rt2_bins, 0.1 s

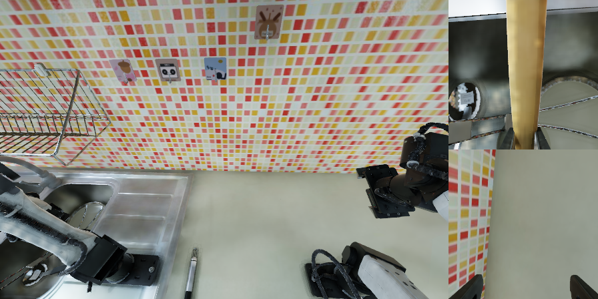R 188 -397 155, 48 -22 -85, -88 -14 -46, 80. L 103 677 -28, 6 67 -74, 100 -8 1, 17. Camera -80 -4 565, 73 6 -68, 5 -100 -3

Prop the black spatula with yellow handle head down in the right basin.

0 128 128 128 128 128 128 38 128 128 128 128 128 129 255
